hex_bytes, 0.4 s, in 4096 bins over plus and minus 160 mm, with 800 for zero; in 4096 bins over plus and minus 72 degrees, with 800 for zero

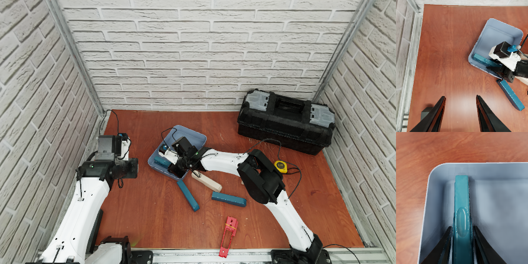R -106 856 510, -55 79 29, 46 0 89, 37. L -246 688 412, 0 82 57, 100 0 0, 52. Camera 877, 1 77 64, 100 -1 0

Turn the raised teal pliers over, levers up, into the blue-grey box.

8338007237FE7F98019BA8008008008008008006E8
